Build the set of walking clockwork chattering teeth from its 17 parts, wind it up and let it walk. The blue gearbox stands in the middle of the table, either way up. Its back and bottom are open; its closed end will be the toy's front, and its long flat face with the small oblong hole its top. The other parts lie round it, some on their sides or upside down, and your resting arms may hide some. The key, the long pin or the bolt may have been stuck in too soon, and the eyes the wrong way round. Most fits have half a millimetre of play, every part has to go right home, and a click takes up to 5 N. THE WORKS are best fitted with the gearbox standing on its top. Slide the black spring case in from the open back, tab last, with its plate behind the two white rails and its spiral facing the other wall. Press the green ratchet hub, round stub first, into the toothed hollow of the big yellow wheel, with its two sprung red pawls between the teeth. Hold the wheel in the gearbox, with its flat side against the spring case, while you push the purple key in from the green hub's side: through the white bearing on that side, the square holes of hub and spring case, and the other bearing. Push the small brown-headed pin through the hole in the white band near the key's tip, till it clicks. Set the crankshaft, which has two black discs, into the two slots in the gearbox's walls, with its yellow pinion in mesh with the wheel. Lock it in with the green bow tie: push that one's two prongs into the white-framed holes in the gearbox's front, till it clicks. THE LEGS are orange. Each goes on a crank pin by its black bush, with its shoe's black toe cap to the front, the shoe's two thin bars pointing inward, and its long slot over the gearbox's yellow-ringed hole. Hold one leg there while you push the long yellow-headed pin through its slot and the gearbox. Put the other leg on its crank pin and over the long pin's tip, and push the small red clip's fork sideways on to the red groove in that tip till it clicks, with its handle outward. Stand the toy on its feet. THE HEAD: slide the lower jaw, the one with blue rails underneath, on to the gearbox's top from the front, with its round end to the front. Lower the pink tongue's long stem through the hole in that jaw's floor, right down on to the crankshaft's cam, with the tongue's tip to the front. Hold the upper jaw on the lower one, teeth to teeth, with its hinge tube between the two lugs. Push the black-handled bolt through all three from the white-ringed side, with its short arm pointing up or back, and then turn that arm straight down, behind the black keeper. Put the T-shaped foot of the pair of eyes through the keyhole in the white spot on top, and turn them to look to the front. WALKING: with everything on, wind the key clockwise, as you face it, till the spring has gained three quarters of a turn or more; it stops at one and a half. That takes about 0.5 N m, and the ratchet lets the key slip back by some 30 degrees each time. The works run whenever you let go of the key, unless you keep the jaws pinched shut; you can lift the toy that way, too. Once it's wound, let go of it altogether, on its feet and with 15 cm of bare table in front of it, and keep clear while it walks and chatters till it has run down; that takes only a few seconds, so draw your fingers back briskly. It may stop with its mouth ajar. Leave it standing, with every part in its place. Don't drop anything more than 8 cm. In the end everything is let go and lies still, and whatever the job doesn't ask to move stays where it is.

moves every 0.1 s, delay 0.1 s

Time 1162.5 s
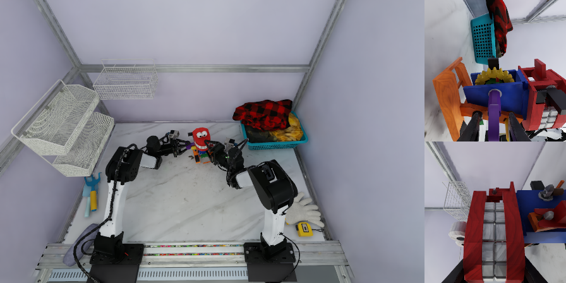C552 R492683386430504571503600497053 L472702401597497522499400493031

R501489500505500503490 L500499500500500499469
R501489500505500502490 L500499500500500499469
R500489500506500502490 L500499500500500499488
R500488500506500502490 L500499500500500499493
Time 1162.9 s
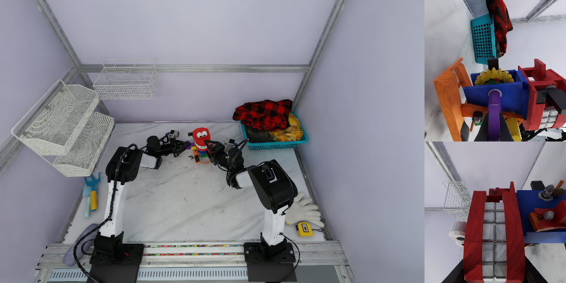C552 R492683386430504571503600497053 L472702401597497522499400493008

R500488500506500502490 L500499500500500500493
R500487500506500502490 L500498500501500500493
R500487500506500502490 L500498500
R500487500506500502490 L500498500
R501487500506500502490 L500498500
R500487500506500503490 L500498499
R500487500506500503490 L500498500
R500487500506500502490 L500498500
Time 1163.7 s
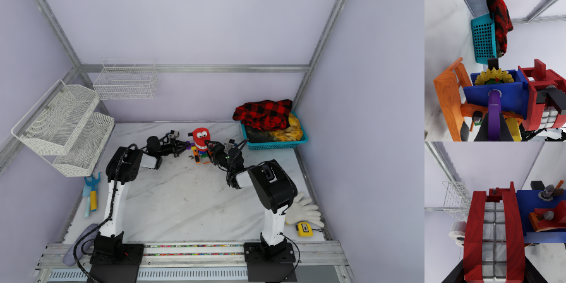C552 R492684386430504571503600497053 L472703401597497522499400494008

R500487500506500502490 L500498500
R500487500506500502490 L500498500
R500487500506500502490 L500498500
R500487500506500502490 L500498500
R500487500506500502490
R500487500506500502490 L500498500
R500487500506500503490
R500487500505500503490
R500487500505500503490
R500487500505501503490
R500487500505500503490
R501487500505500503490
R501487500505500503490
R500487500505500503490
R500487500505500503490
R500487500505500503490
R500487500505500503490
R500487500505500503490
R501487500505501503490
R501487500505501503490 L500499500520499504493
R500487500505500503490 L500499500539498509493
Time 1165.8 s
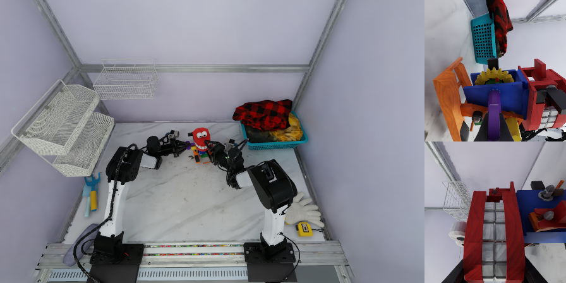C552 R492684386430504571503600497053 L472703401597497522499400492008

R501487500506500502490 L500499500556497513493
R500487500505500502490 L500499499567497516493
R500487499505500502490 L500499499572497517493
R500487499505500503490 L500499499575497518493
